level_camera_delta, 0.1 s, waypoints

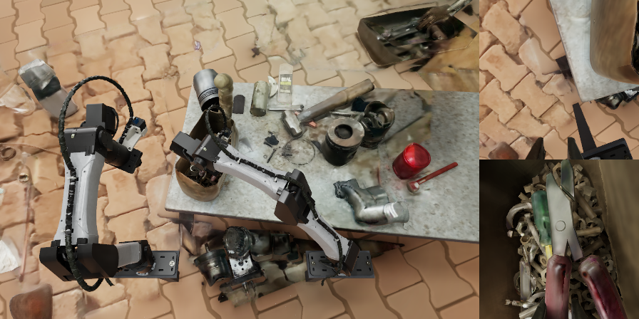R -101 851 443, -1 87 48, 84 27 -48, 19. L -309 742 377, 10 96 28, 91 2 -40, 20. Camera 951, 0 89 46, 100 0 0

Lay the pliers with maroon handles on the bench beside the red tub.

R500420495511499508481 L500500501500498500501
